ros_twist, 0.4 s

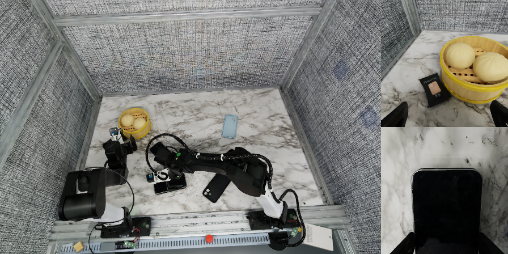R 178 123 28, -6 31 -95, 98 17 -1, 71. L 378 353 99, 91 21 -36, 21 -98 -4, 94. Camera -117 21 921, 55 -1 -83, -5 -100 -3

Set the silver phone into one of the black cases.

right_twist: {linear: {x: 0.000, y: 0.000, z: 0.008}, angular: {x: 0.00, y: 0.00, z: 0.00}}
right_gripper: {position: 0.083}
left_twist: {linear: {x: 0.000, y: 0.000, z: 0.000}, angular: {x: 0.00, y: 0.00, z: 0.00}}
left_gripper: {position: 0.094}
